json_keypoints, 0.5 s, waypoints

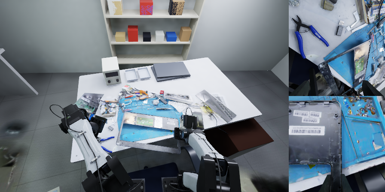R 271 -184 23, 42 0 -91, -16 -98 -8, 16. L 246 263 171, 33 -22 -92, 86 -34 39, 79. Camera -42 64 806, 63 -4 -78, -4 -100 2
{"right": {"points": [221.5, -184.0, 132.6, 274.2, -165.9, 24.9, 268.5, -201.1, 22.1]}, "left": {"points": [206.1, 288.8, 281.1, 288.4, 246.0, 190.2, 203.4, 279.6, 151.6]}}

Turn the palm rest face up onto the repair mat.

{"right": {"points": [228.8, -184.8, 149.6, 287.9, -168.5, 46.0, 285.3, -188.2, 43.3]}, "left": {"points": [206.1, 288.9, 281.5, 288.4, 245.7, 190.6, 203.2, 279.8, 151.9]}}
